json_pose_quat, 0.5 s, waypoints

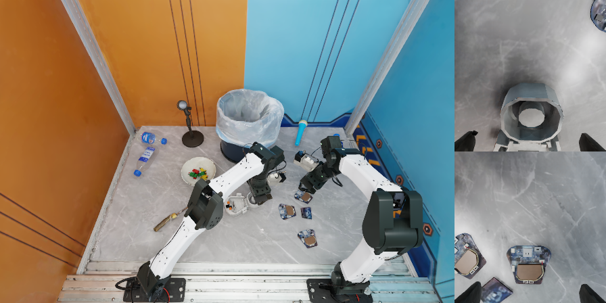R 363 -257 96, 23 25 -94, 71 -70 -2, 84. L 332 -51 56, -1 1 -100, -95 -32 1, 88. Camera -123 51 882, 63 1 -77, 1 -100 -1
{"right": {"position": [0.363, -0.257, 0.096], "rotation": [0.073, -0.910, -0.378, -0.154], "gripper": 0.084}, "left": {"position": [0.332, -0.051, 0.056], "rotation": [0.002, -0.811, 0.585, 0.010], "gripper": 0.088}}

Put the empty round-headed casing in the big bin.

{"right": {"position": [0.364, -0.260, 0.098], "rotation": [0.068, -0.911, -0.378, -0.149], "gripper": 0.083}, "left": {"position": [0.332, -0.051, 0.017], "rotation": [0.001, -0.809, 0.588, 0.000], "gripper": 0.089}}
